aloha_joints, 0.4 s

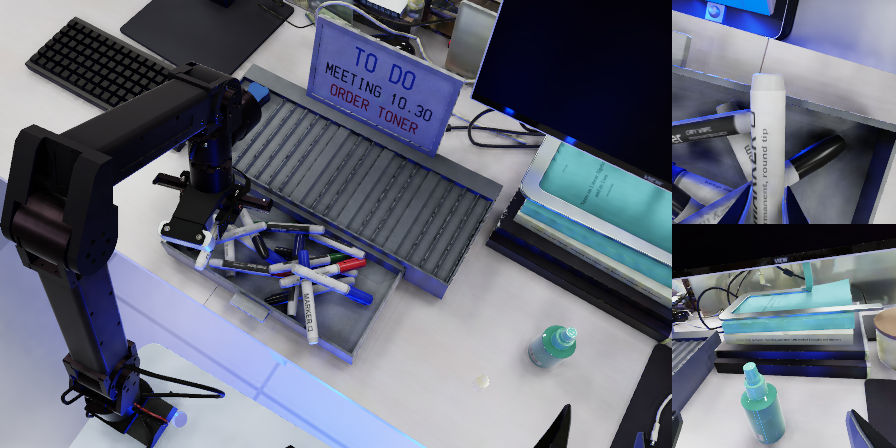R joints 12 1 1 -2 1 10, 241 -256 165, 98 19 -7, 18 -97 -17, 88. L joints 4 104 78 -79 2 172, 267 314 69, -34 -7 -94, -21 98 0, 15. Camera 25 -26 867, 38 21 -90, 48 -88 0
[0.066, 1.813, 1.356, -1.386, 0.043, 2.997, 0.17, 0.206, 0.011, 0.020, -0.033, 0.026, 0.171, 1.00]

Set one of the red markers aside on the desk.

[0.107, 1.731, 1.515, -1.586, 0.081, 2.890, 0.00, 0.206, 0.011, 0.020, -0.033, 0.026, 0.171, 1.00]
